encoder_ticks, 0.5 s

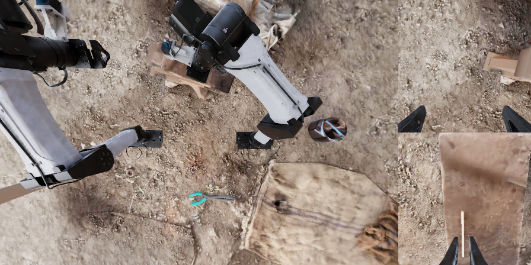R joints 51 112 126 -87 -1 -21, 258 25 250, 16 24 -96, 94 -32 8, 15. L joints 14 75 93 -81 6 12, 272 350 304, 45 1 -89, 2 -100 0, 95. Camera 47 7 718, -3 0 -100, 2 -100 0
2629,3324,3482,1058,2036,1809,15,2208,2901,3105,1122,2119,2180,95

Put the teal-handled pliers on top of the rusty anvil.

2715,3127,3319,1079,2060,1879,15,2208,2901,3105,1122,2119,2180,95
